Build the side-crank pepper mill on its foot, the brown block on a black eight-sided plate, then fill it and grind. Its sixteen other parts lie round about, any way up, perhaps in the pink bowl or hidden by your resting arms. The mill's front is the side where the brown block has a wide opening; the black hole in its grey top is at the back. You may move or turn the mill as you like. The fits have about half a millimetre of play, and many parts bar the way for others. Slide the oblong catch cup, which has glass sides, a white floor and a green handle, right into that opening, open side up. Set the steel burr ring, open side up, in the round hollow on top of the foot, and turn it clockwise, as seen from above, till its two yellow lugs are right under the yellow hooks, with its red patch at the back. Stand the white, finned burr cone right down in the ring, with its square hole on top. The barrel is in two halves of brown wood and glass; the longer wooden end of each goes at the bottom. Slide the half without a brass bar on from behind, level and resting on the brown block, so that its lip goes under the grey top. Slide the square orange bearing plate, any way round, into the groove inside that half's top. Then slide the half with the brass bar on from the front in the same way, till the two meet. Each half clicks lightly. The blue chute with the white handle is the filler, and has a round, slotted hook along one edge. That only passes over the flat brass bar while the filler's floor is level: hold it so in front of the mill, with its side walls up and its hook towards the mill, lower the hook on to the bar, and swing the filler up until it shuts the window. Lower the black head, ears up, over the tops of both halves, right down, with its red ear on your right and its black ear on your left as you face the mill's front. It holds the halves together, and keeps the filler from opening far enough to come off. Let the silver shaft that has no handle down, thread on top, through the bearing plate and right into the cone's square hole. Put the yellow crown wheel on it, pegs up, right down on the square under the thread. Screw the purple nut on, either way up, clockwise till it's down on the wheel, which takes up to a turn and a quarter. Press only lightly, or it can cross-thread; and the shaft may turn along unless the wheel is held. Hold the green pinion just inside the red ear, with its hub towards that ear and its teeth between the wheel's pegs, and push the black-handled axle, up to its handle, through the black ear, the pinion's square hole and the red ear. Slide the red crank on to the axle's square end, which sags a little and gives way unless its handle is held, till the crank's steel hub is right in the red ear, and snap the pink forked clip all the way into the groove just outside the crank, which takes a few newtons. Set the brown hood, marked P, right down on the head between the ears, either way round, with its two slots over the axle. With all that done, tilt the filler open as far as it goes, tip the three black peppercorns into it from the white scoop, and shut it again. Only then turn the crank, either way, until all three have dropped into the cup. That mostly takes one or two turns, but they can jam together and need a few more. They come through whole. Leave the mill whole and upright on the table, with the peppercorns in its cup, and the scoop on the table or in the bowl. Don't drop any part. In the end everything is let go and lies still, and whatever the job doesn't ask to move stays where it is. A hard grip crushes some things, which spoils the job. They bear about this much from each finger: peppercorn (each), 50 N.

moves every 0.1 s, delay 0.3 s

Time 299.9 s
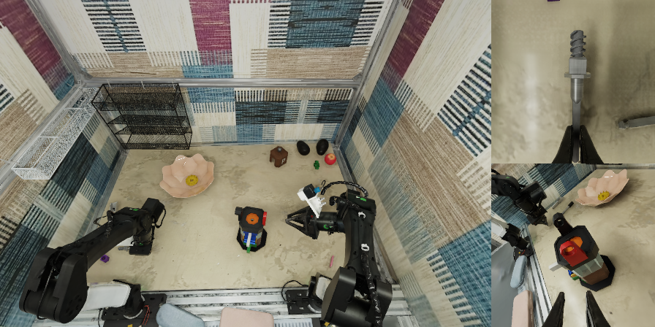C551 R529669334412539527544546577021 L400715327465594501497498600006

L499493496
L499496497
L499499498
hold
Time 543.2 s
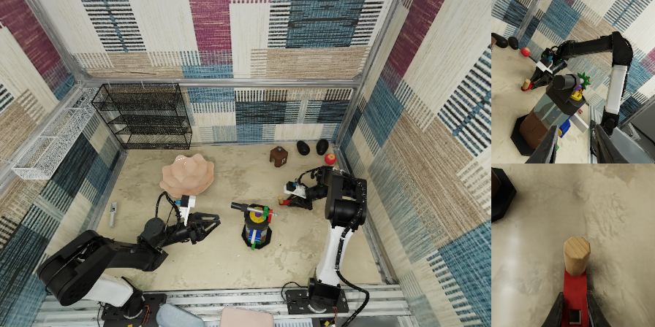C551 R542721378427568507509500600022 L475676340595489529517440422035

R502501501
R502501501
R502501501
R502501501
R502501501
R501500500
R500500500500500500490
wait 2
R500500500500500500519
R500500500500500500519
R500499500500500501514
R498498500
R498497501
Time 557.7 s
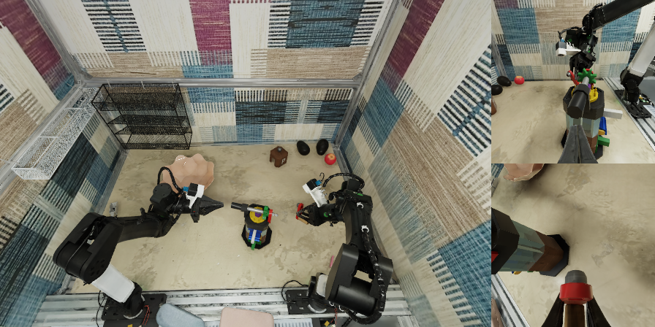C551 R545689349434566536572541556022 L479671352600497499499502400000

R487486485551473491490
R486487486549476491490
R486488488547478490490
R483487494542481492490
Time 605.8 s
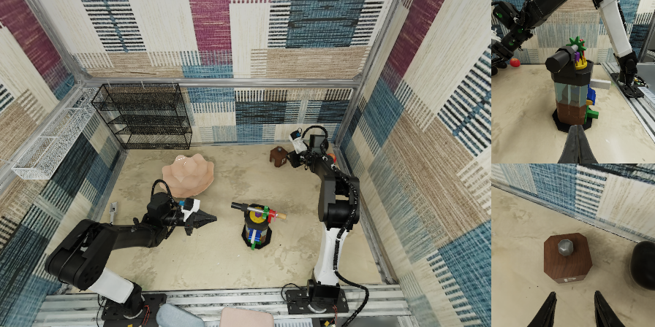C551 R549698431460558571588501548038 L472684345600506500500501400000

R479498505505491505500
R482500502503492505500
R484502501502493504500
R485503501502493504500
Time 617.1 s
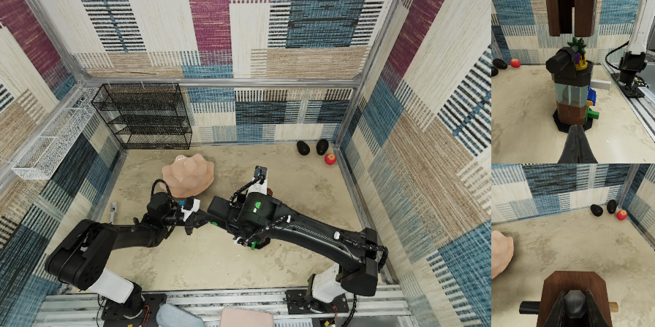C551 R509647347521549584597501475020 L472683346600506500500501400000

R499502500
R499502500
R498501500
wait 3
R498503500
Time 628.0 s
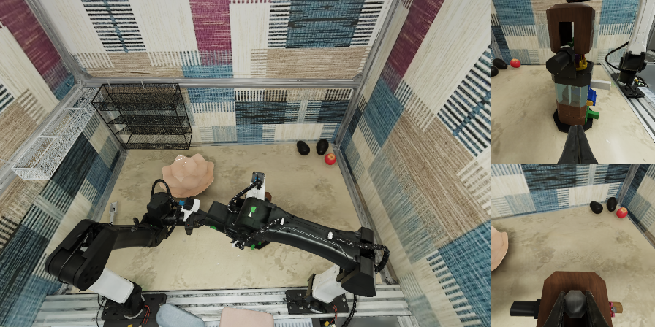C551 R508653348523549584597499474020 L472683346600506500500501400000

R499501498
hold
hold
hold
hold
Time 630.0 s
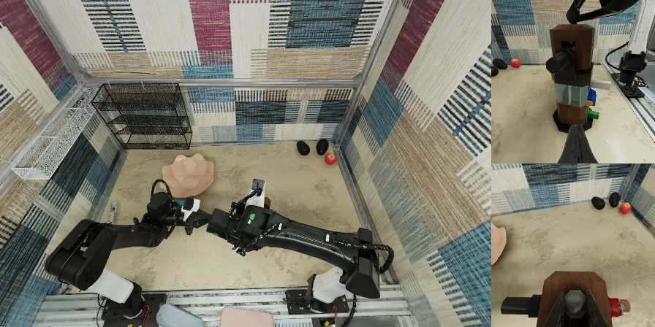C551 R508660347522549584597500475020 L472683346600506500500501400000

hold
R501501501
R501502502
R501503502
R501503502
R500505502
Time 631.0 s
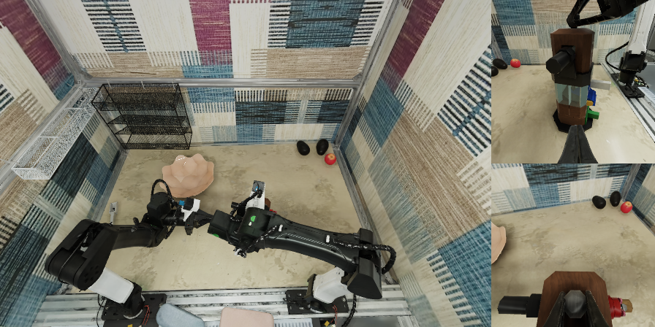C551 R508662347521549585597500475020 L472683346600506500500501400000

R500504501
R499504501
R499503501
R499503501
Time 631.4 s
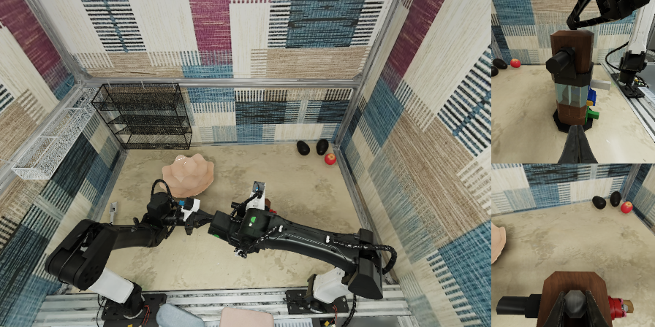C551 R508662347521548585597501475020 L472683346600506500500501400000

R499503501
R499503501
R499503500
R500503500
R499503500
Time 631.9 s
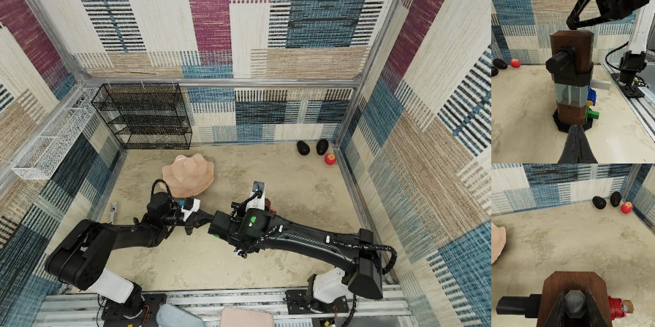C551 R508662347521548585597500476020 L472683346600506500500501400000

R499503500
R499503500
R499503500
R500501500
R500500500500500500490
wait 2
R500500500500500500515
R500500500500500500515
R500500500500500500512
hold
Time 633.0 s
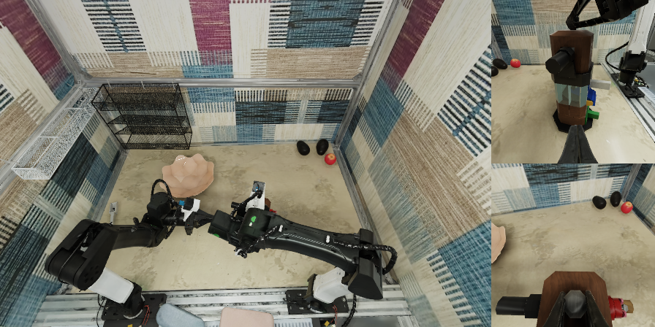C551 R508662347521548585597500475021 L472683346600506500500501400000

R502500498
R502500498
R500500496
R500499494
R499496490
R497491486
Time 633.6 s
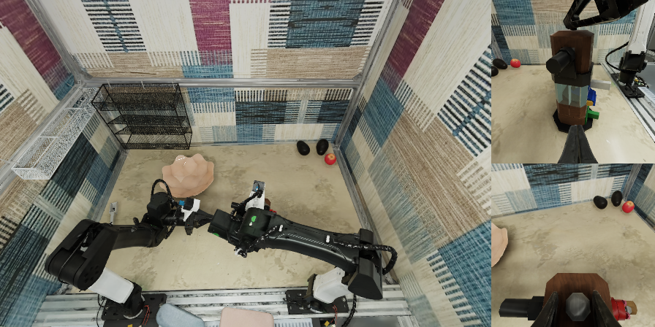C551 R508662348521548585597502475034 L472683346600506500500501400000

R495487481
R496484478
R499485480
R503487483
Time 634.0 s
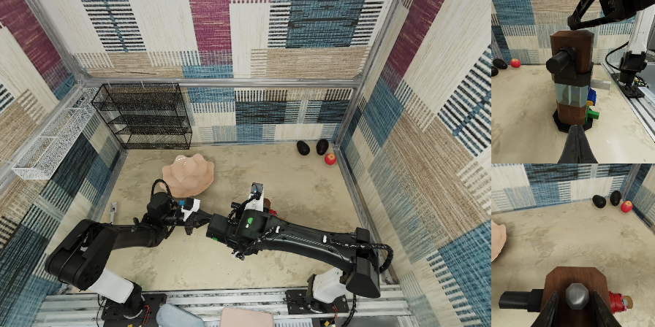C551 R507662345521549585597500476034 L472683346600506500500501400000

R506490490
R505492494
R504493497
R502494498
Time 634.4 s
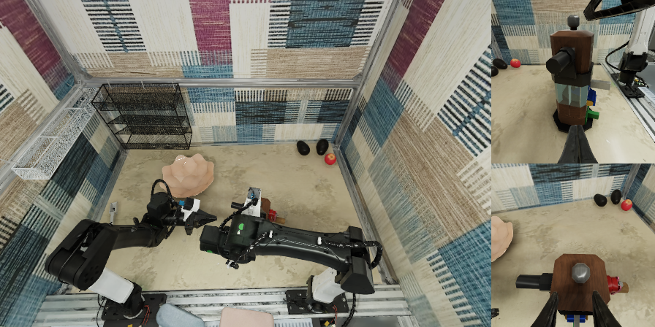C551 R505659339521549585597501476034 L472683346600506500500501400000

R501494498
R500494498
R500495499
R500497500
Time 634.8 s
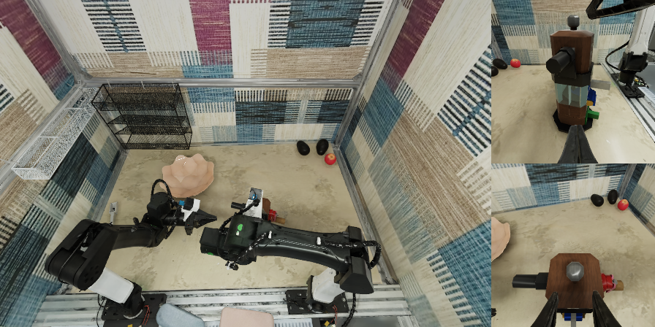C551 R506659339522549584597500474034 L472683346600506500500501400000

R500498501
hold
hold
hold
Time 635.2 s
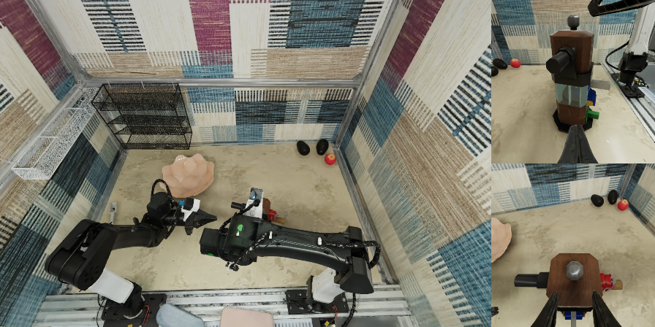C551 R506658338522549584597501475034 L472683346600506500500501400000

hold
R496498496498496500483
R493497491496493500483
R485498478490485501474
R480499467484479502482
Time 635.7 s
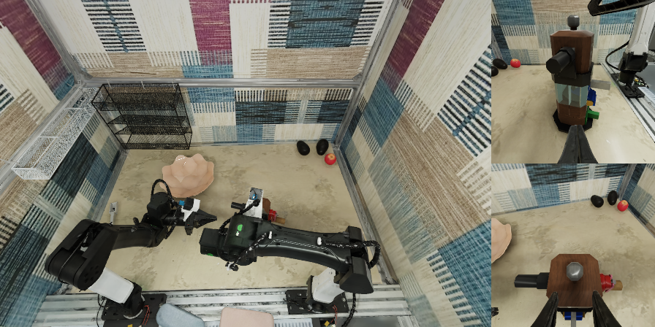C551 R506658338522549585597501475027 L472683346600506500500501400000

R486517463483480502495
R494533464484483503500
R503552471488490501500
R506560476491494501500
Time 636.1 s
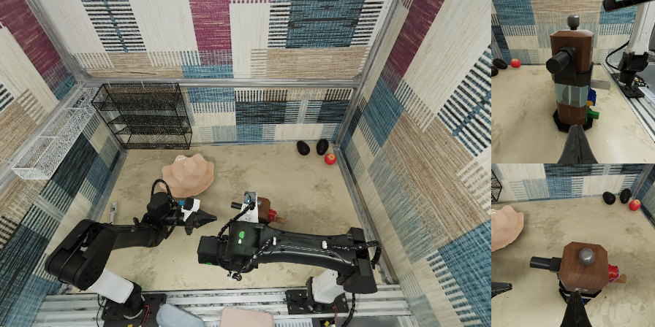C551 R501657332510554584599499489000 L472683346600506500500501400000

R503553487493498503500
R501544496494500506500
R497528503495501508500
R496519505496501508500
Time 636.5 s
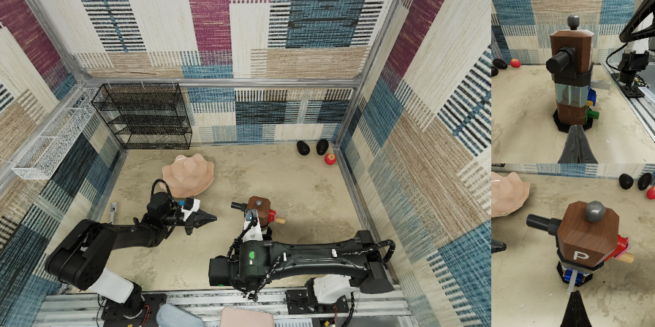C551 R503670324503560580600493501000 L472683346600506500500501400000

R495511504496501506500
R496508501496500504500
R497507499496499503500
R499507499496499502500
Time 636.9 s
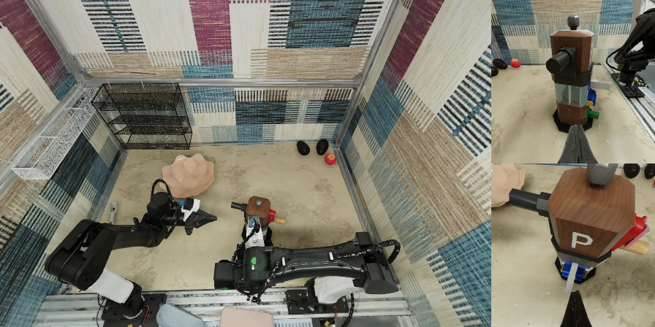C551 R504678324502561579600497500000 L472683346600506500500501400000

R500507499496499502500
R501507499496500502500
R501505499497500501500
R500503499
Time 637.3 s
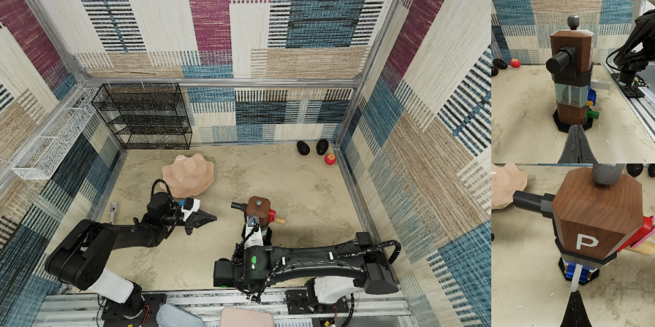C551 R502679325500561579600499501000 L472683346600506500500501400000

R500502499
hold
hold
hold
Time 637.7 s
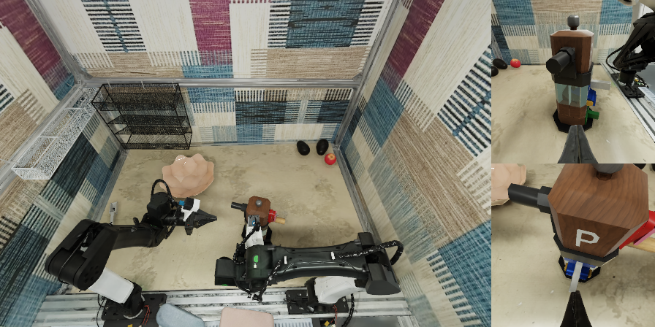C551 R503680324499564577600500501000 L472683346600506500500501400000

hold
R500504503
R500508506
R500514510500500501500
R498518512
R496514509
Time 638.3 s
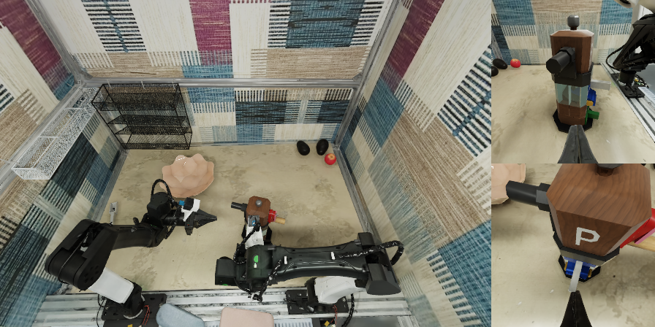C551 R503681325500564577600500500000 L472683346600506500500501400000

R493509506
R491506501500498503500
R492508498
R493509494
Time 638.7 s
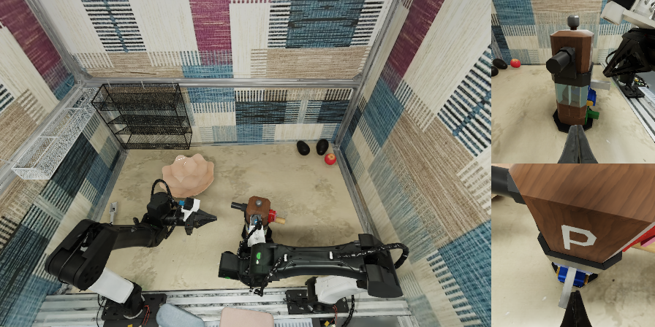C551 R505687328501564577600499499000 L472683346600506500500501400000

R493510491
R493511489
R494513488
R495513488
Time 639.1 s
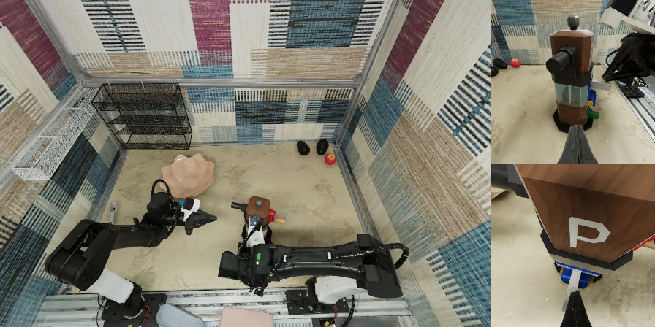C551 R504688328500564577600500500000 L472683346600506500500501400000

R495513489
R496514489
R497514490
R497514491
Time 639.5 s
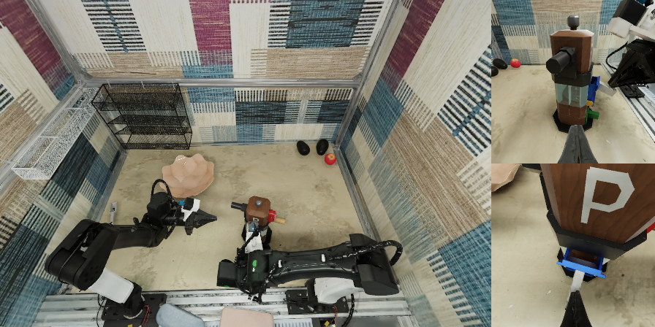C551 R502692325499565576600500502000 L472683346600506500500501400000

R496514493
R496511495
R497509496
R497505497
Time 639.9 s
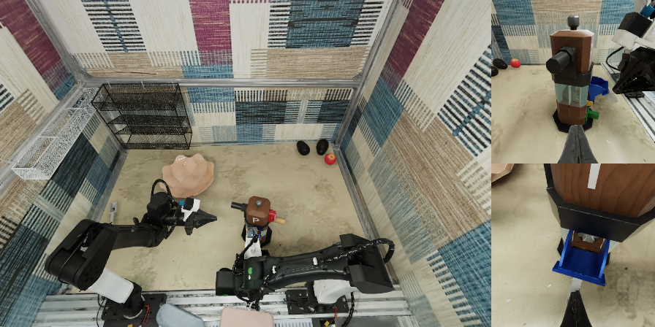C551 R502696322499565576600500501000 L472683346600506500500501400000

R497503498
R497500496
R497497493
R497488486
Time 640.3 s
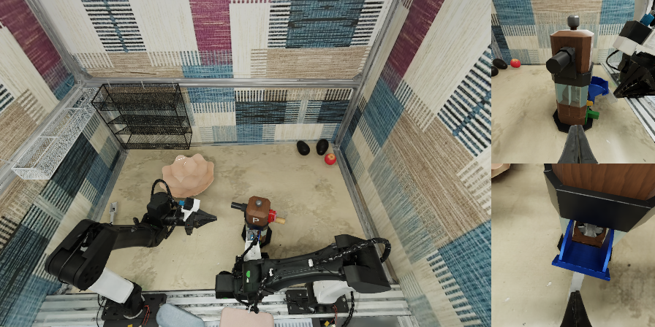C551 R501698321499565576600501500000 L472683346600506500500501400000

R498479481
R499475481
R503477484
R507486491501502496500
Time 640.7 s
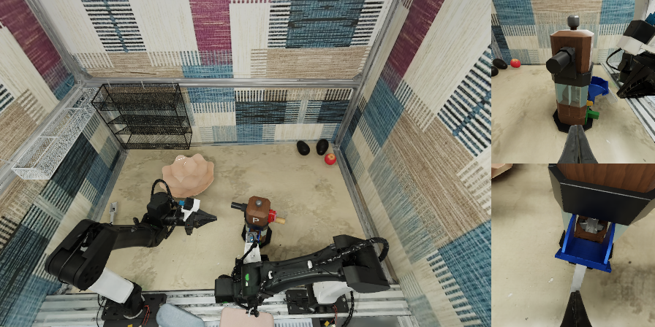C551 R500697318498565576600502501000 L472683346600506500500501400000

R507493495501502496500
R506497498501502496500
R503498498501501497500
R501498497
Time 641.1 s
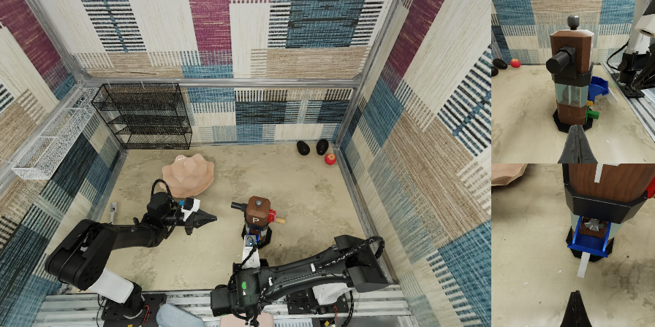C551 R499690314497564576600503501000 L472683346600506500500501400000

R500498497
R500499498
hold
hold
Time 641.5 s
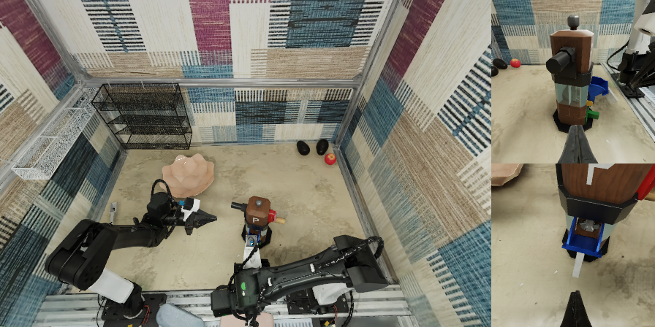C551 R500690314499564577600501501000 L472683346600506500500501400000

hold
hold
hold
R498490502500498500500 L491502500499496500523
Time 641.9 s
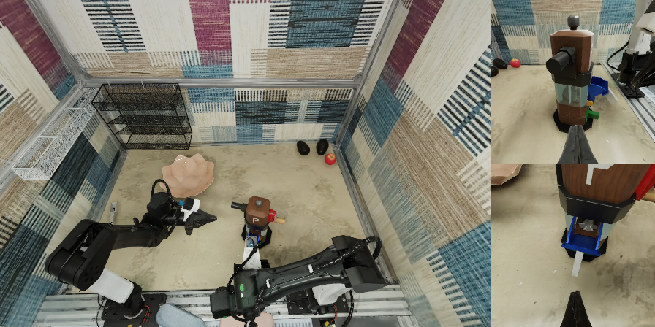C551 R501690313500564577600501500000 L472683346600506500500501400000

R497481504500496500500 L482504501498492501523
R497459507501490499500 L463508502496483503523
R499440511501485498500 L450508503495476504508
R507423515504480497500 L438511503493469505500
R516416518507478494500 L432517504491466506500
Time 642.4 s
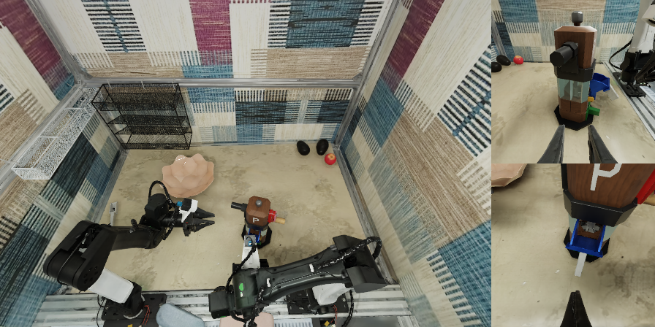C551 R499687313497564577600501502000 L468685346600507505505499400024

R527421519510478491500 L429522504489465506500
R533426519513479489500 L428525503487465507500
R536448519510480483500 L431528501486467506500
R537466519507481478500 L434530498485468505500
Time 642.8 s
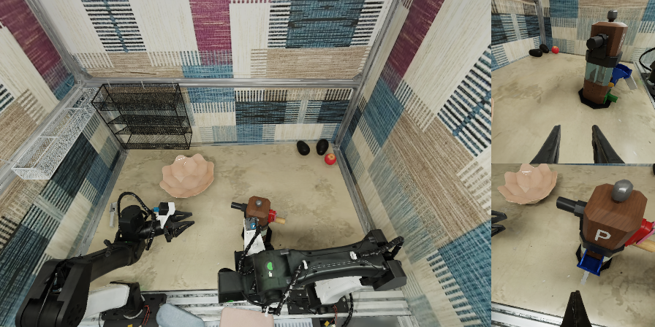C551 R499664316481564575598507519000 L447686348592511537538497407030

R534501518497481469500 L434533496484468504500
R528528513487479463500 L432534495484468504500
R523546506477473463500 L430531495485467504500
R518554499470468467500 L430528496486467505500
